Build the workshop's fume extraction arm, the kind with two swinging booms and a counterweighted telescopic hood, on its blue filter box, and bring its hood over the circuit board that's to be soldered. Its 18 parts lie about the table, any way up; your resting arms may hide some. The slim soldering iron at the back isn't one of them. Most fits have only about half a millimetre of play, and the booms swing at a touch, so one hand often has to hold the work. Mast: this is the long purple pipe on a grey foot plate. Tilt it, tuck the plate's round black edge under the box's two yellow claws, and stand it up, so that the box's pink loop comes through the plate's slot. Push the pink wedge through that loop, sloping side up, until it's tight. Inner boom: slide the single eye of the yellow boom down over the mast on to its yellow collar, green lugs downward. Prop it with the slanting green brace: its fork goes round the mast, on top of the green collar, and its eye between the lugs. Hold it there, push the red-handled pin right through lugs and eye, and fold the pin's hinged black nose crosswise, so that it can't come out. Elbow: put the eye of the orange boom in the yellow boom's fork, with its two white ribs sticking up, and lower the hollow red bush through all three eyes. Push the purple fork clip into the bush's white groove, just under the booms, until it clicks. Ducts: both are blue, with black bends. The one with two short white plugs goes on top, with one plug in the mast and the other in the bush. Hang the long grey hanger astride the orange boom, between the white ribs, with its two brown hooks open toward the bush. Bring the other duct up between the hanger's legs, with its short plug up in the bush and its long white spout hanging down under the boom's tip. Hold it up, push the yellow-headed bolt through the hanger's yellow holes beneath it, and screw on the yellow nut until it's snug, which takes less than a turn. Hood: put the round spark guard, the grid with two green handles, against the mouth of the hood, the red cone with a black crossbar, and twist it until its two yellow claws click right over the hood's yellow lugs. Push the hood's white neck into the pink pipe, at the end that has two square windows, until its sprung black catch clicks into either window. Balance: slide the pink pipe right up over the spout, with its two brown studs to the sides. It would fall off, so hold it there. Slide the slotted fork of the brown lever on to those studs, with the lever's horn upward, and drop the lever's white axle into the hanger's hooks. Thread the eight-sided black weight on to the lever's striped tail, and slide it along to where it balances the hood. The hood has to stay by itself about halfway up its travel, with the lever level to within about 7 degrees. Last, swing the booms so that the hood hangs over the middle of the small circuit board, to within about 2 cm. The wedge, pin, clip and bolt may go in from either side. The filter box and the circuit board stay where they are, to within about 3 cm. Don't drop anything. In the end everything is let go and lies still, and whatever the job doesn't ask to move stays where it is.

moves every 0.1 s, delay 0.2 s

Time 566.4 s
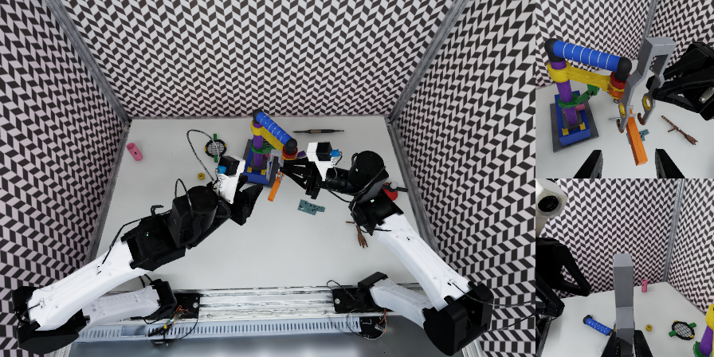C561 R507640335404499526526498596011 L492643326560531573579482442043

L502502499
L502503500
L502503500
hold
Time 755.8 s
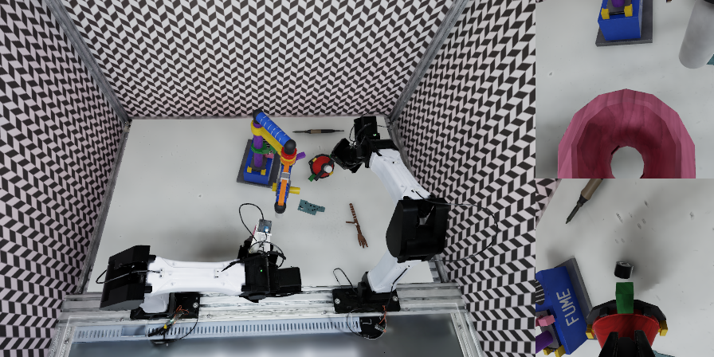C561 R558700382473584546574549453014 L494698309498563578598516489034

R502494520504490499490 L548481500508510494490
R494503505499488499490 L550481503508510494490
R486511493494486498490 L552481506508510494490
R480513487492484497490 L558481508508512493490
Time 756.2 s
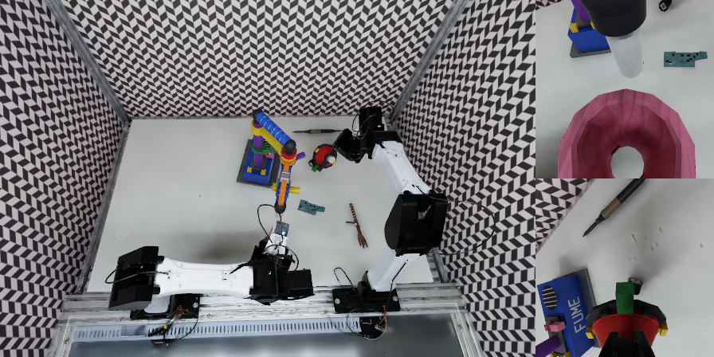C561 R560696389472582550577550460014 L504696308507562578597515479034

R483512491494486498490 L549482508507509493490
R480513487493485498490 L550483511507509493490
R481514485493485498490 L552483515507509494490
R479515482492484497490 L557483519507510494490
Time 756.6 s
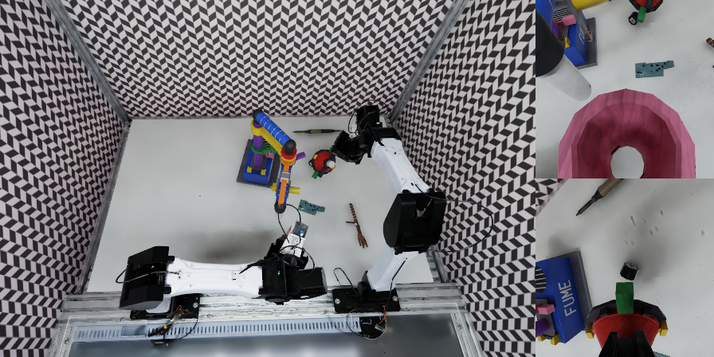C561 R557697384470586541583545466014 L517695308518559578593514467034

R482514486493486498490 L549484516507508494490
R483514485493486498490 L548485520507508494490
R484514483493486498490 L548486525507508495490
R482516479491485497490 L552486532507509496490
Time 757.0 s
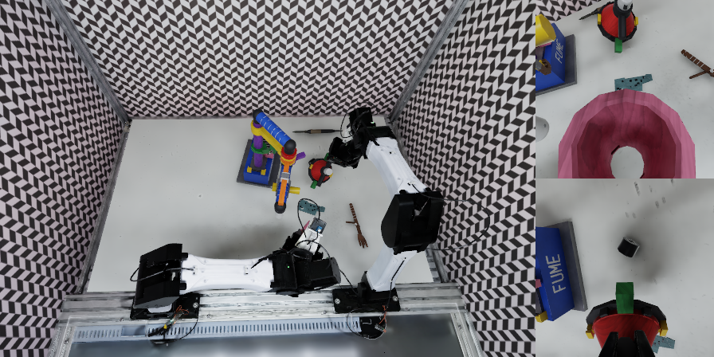C561 R553698378469590530588539474014 L529694312526557578590515458034

R484514483493487498490 L544486527506507495490
R485515480492486497490 L541489528505507496490
R486516477491485496490 L539493531505507497490
R485517473490484495490 L540496537505506498490
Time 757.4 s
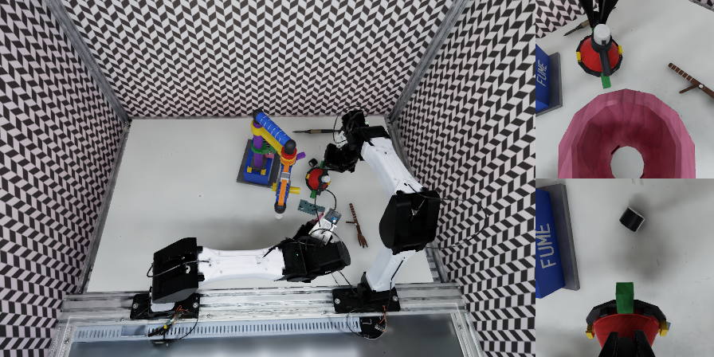C561 R549700371469593520592534482014 L538695320531556576585518451034

R485518465489482494490 L531495529504504497490
R486519460487480493490 L523491517504503496490
R491518466489484494490 L518486507504501494490
R494517464488484494490 L517483505504500493490
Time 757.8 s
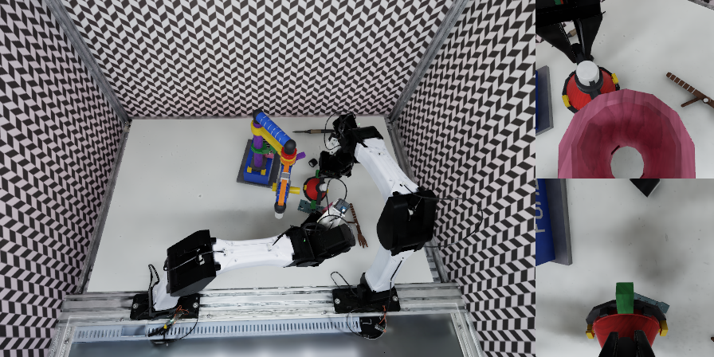C561 R545702363472596508595529493014 L544698328533558575582522447034

R497516464489485494490 L516483506504499492490
R497515464489485494490 L515484506504499493490
R498512470491488495490 L512488505504499494490
R499508475493490496490 L508493504503499496490
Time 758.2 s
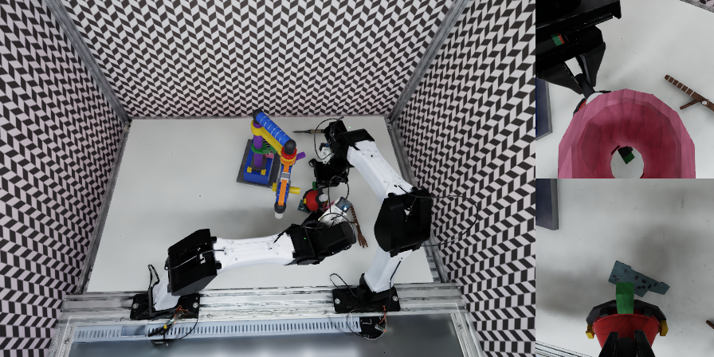C561 R543705354477597496597523505014 L546697329535557574581521445034

R500507478494491497490 L503497503502498498490
R500506478494491497490 L500498502
R500505480495492497490 L499498501
R500504482495493498490 L499498500
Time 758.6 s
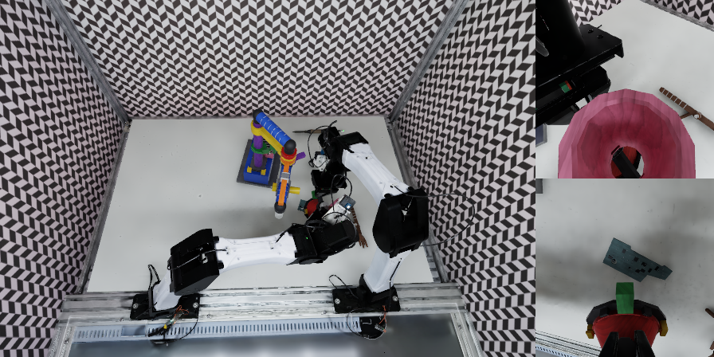C561 R543707347482598488597520512014 L549695330537554576582519446034

R500504482495493498490
R500505482495494498490
R500505481495494498490
R500504484496495498490
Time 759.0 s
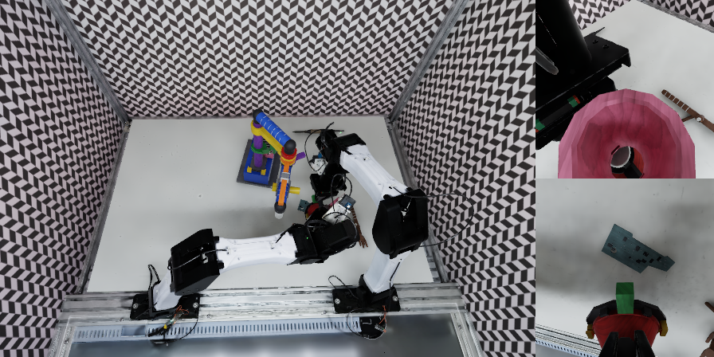C561 R543707345484598485597518516014 L549694331537553577583520447034

R501503488497496499490
R501503491497497499490
R501504492497497499490
R501504492497498499490
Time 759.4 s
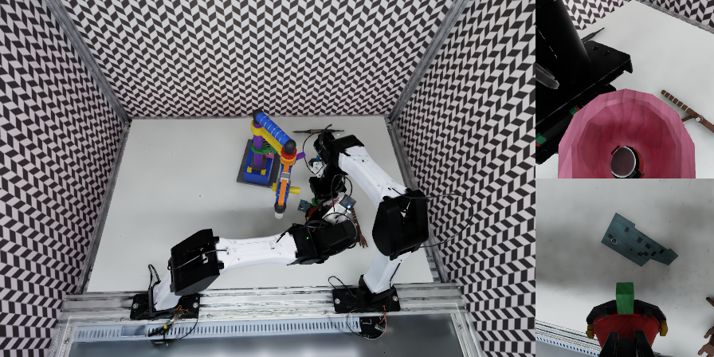C561 R542707342486597482597517519014 L549694331537553577583520447034

R500504492497498499490
R500504493498498500490
R500503495
R500501498
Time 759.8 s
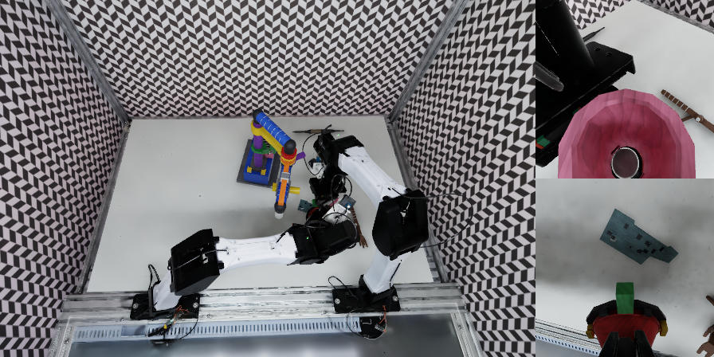C561 R543708341487597481596517520014 L549694330536553577583520447034

hold
hold
hold
hold
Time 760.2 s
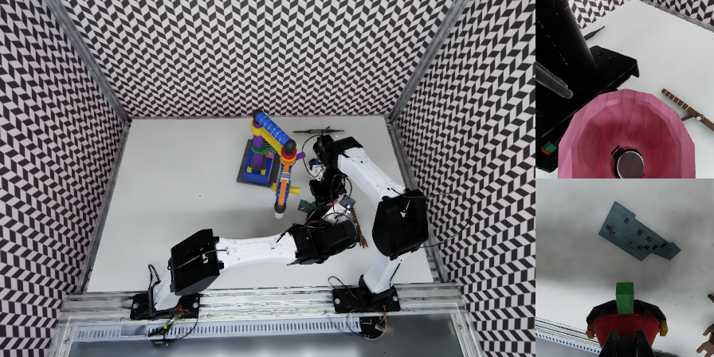C561 R543708340488597479596517521014 L548695330536553577583520447034

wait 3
L500503500
L500505500
L500508499499500500490
L500511499
L500511499
L500510499
L499511499
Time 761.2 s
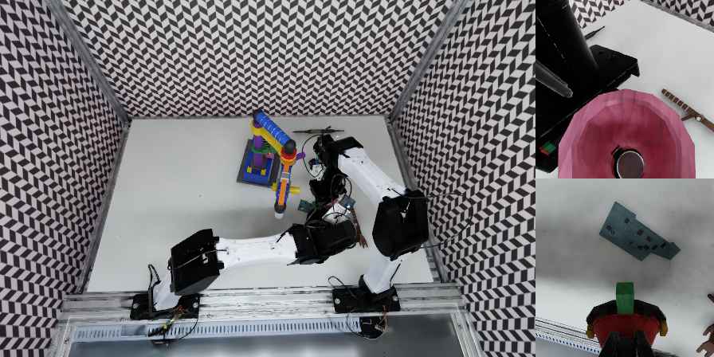C561 R543708340488597480596517522014 L549694330536553577583519447034

L499510499
L499511499
L499511499
L499510499
L500507499
L500504499
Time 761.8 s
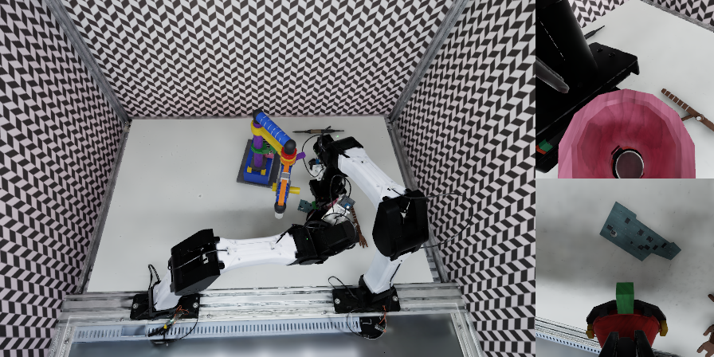C561 R543708340487597480596517521014 L548696330536553577583519448034

hold
hold
hold
hold
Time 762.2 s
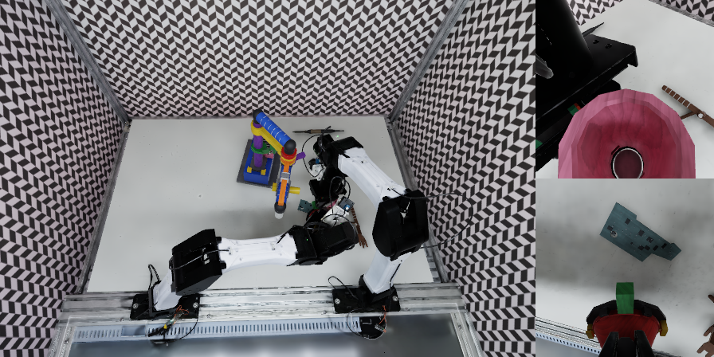C561 R543708340487597480596517521014 L548697330536553576583520447034

hold
L500500500
L499501500
L499502501
L499503501
L499502501
L499503502
L499503502
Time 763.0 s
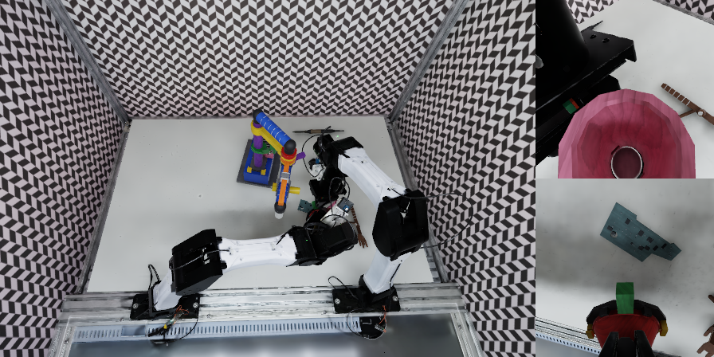C561 R543708340487597480596517521014 L548698330536554576583519447034

L498505502
L498505501
L498504501
L499503501
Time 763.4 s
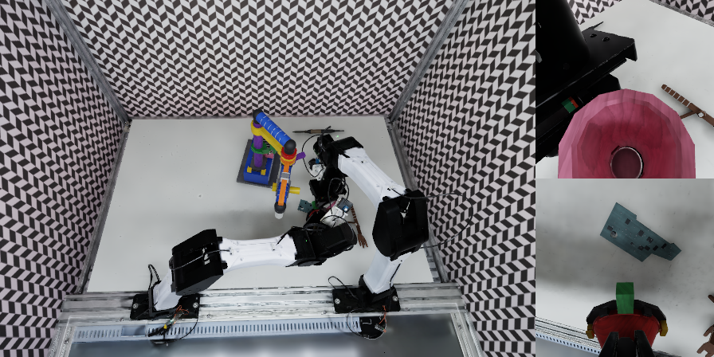C561 R543708340487597480596517521014 L548699330537553577583519447034

L499503501
L499503501
L499503501
L499503501
L499503500
L499503499
L499503499
L499503499
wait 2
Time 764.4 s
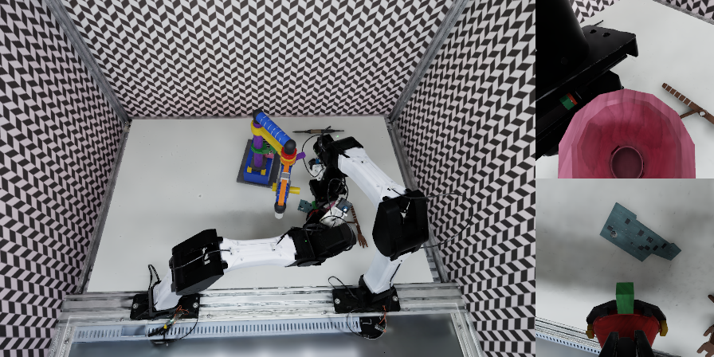C561 R543708340487597480596517521014 L548700330536553576583519447034

hold
L499503501
L499506501
L499505500
L499506500
L499508500
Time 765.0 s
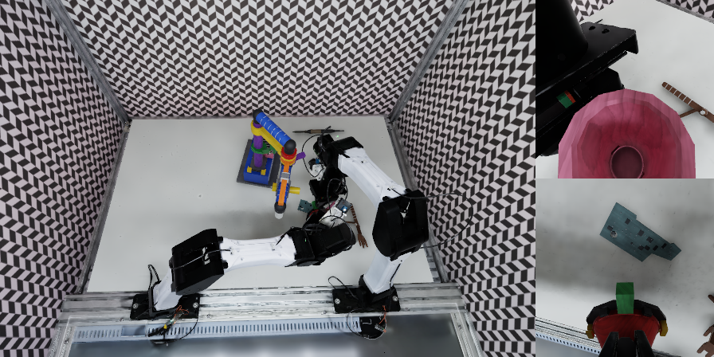C561 R543708340487597480596517521014 L548700330537553576583519447034

L498509501
L498510501
L499508501
L499505501
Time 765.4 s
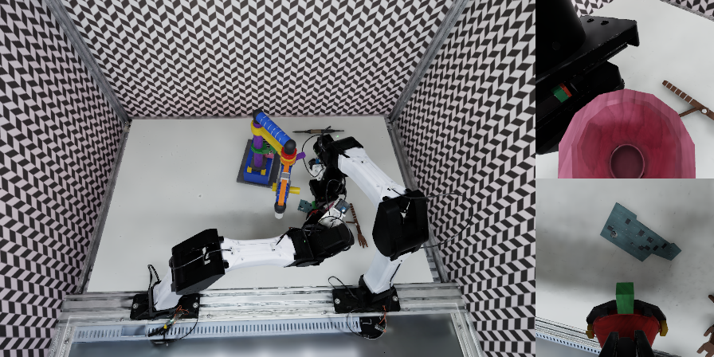C561 R543708340487597480596517521014 L547702330537553576583518447034

L500504500
L500504500
L500504500
L499504501
L499504501
L499503501
L499503500
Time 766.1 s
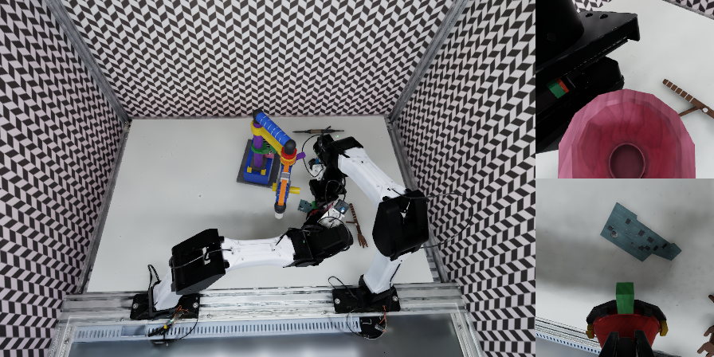C561 R543708340487597480596517521014 L547702330537553576583518447034

L499504500
L499503500
L499503500
L499503500
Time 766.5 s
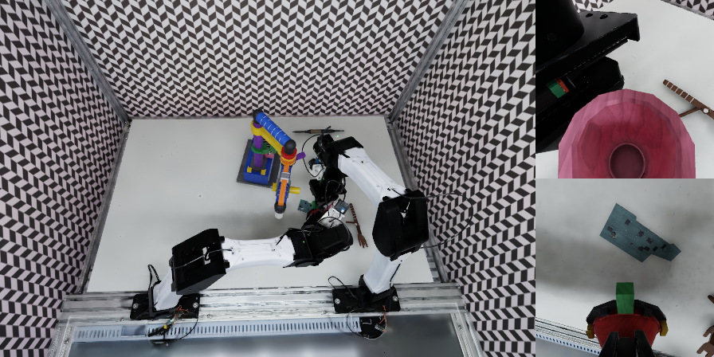C561 R543708340487597480596517522014 L547702331537553576583518447034

L499503499
L500503499500499501490
L500503498500497500490
L500503499501495500490
R501500497 L500502498500494500490
R501499496 L500502498499497500490
R500499496 L499502498
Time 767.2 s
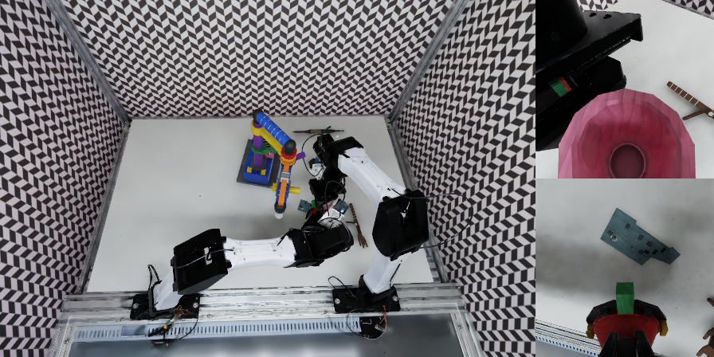C561 R543708341487597482596517522014 L547703331535551579584519450034

R500499496 L499502498498503500490
R500499496 L499502498498504501490
R500499496 L499501498498506501490
R499499496 L499501496497508502490
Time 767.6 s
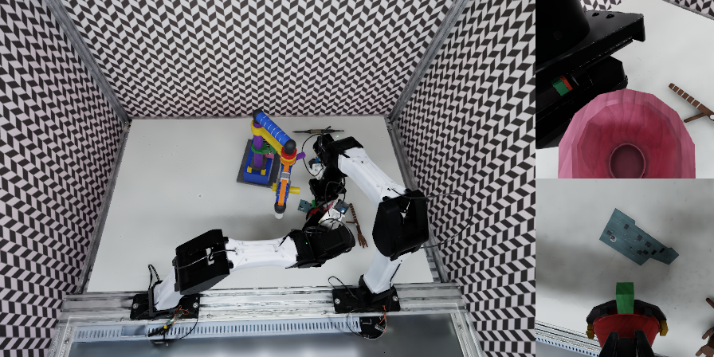C561 R543708341487597482596517522014 L547703332534551579585519452034

R499499496 L499501496496509502490
R499499496 L499501496496510502490
R499499496 L499501495496508502490
R499499496 L499501494496506502490
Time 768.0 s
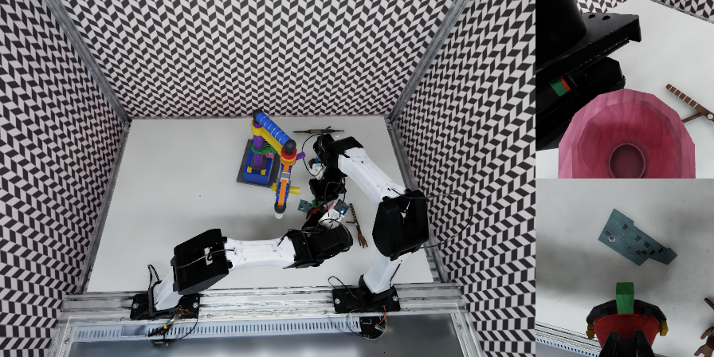C561 R543708341488598482596516522014 L548703332537550578584519449034

R499499496 L499502494497502502490
R499499496 L499502494497500502490
R499499496 L499499494497499502490
R499499497 L499497496498499502490
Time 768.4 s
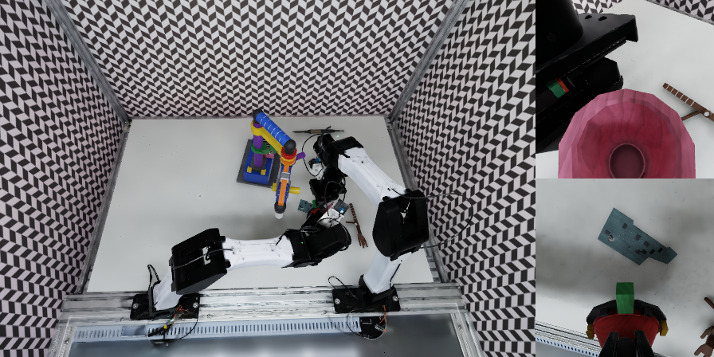C561 R543708341488598482596516522014 L548703331539550577582519447034

R499500497 L500494497
L501492498
L501492498
L501492499
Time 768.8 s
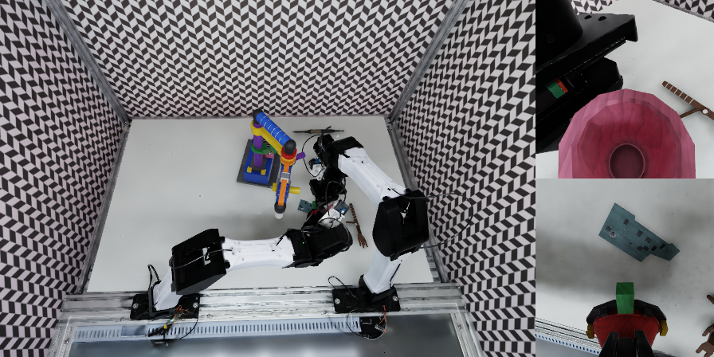C561 R543708340487597480596517522014 L548702331538552577582519447034

L502492499
L502493500
L502493500
L502492500
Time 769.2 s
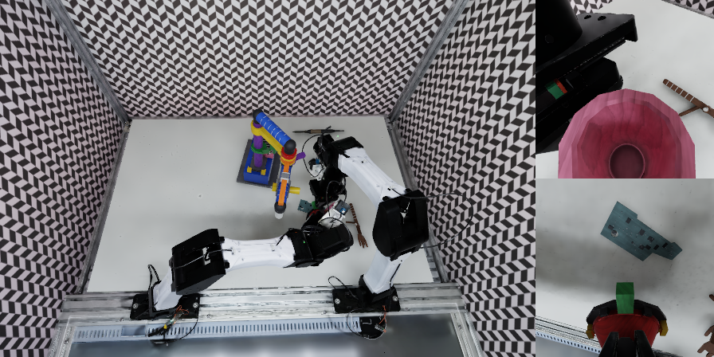C561 R543708340487597480596518521014 L547702330537553576582520447034

L502493500
R501501502 L503493500
R501501502 L503493500
R501501502 L503494501
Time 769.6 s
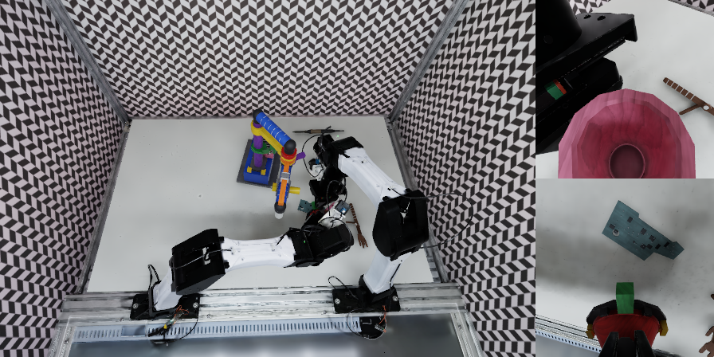C561 R543708339486597479596518521014 L547702330536554576582520446034

R501501503 L503494501
R501501503 L503494501
R501501503 L503494501
R501501503 L502494501
R501501503 L502494501
R501501503 L502494501
R501501503 L502495501
R501501503 L502495501
R501501503 L502495501
R500501502 L502495501
R500501502 L501496501
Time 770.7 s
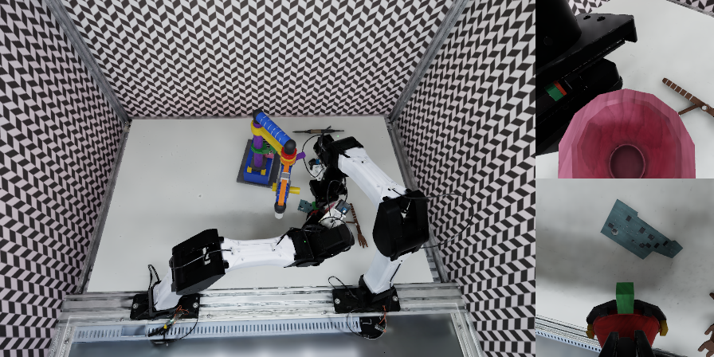C561 R543708339487597479596518521014 L547702330537554576582520446034

R500501502 L501496501
R500501502 L501496501
R500502502 L501496501
R500502502 L501496501
R500502502 L501496501
R500502502 L501496501
R500502502 L501496500
R500502502 L501496501
R500501502 L501497501
R500501501 L500498500
R500501501 L500499500
L500499500500499499514
L500499500500499499514
L500499500500499499513
L496505499
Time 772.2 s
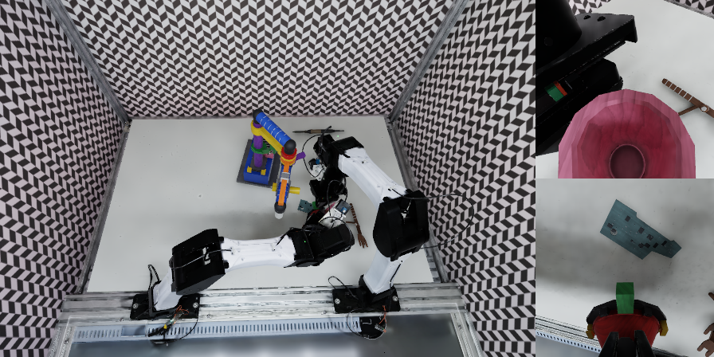C561 R543708340487597480596517521014 L548701330538553576582518446040

R501499497 L492511498499500505500
R500499497 L491512498499500506500
R500499497 L491512498499500506500
R500499497 L492512498499500506500
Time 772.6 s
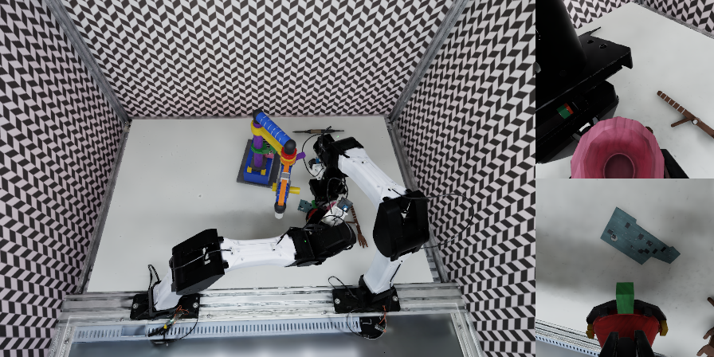C561 R543708341487597481596517522014 L550698331540550577584515447047

R500499497 L493511498499500505500
L495508499499500504500
L497505499
L499502499
